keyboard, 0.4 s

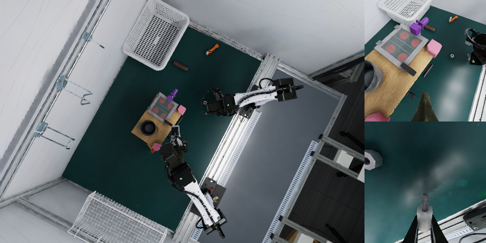R 229 1328 125, 3 100 -8, 94 0 35, 17. L -22 1108 -14, -2 71 70, 100 0 2, 0. Camera 1378, 0 100 4, 100 0 0

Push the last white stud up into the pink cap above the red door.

R> a45 r19 w2 i16 q6 j14 x17 L> d9 f11 w70 e13
